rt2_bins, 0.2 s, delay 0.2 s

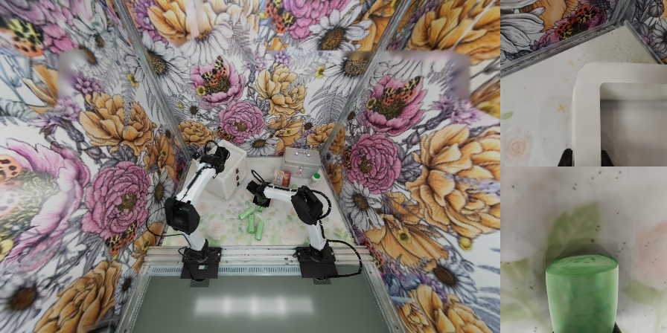R 294 -32 19, 18 -7 -98, -33 -95 1, 26. L 387 309 262, 44 59 -68, 86 -50 11, 17. Camera -128 55 901, 65 -1 -76, -1 -100 1

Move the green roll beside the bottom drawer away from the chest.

0 128 128 128 128 128 128 119 128 128 128 128 128 128 247
